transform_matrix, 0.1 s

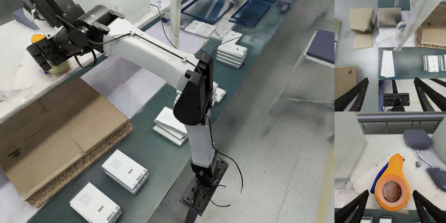R 501 -242 477, 84 1 -55, 0 -100 -1, 93. L 275 357 422, 50 -2 -87, -2 -100 1, 94. Camera -44 -4 834, 35 -53 -77, -82 -57 1
right matrix: 0.547 0.002 0.837 0.501 -0.006 -1.000 0.006 -0.242 0.837 -0.008 -0.547 0.477; gripper: 0.093
left matrix: 0.867 -0.018 0.498 0.275 -0.011 -1.000 -0.016 0.357 0.498 0.008 -0.867 0.422; gripper: 0.094

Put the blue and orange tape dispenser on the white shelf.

right matrix: 0.558 0.001 0.830 0.460 -0.003 -1.000 0.004 -0.242 0.830 -0.005 -0.558 0.505; gripper: 0.095
left matrix: 0.867 -0.018 0.498 0.275 -0.011 -1.000 -0.016 0.357 0.498 0.008 -0.867 0.423; gripper: 0.095
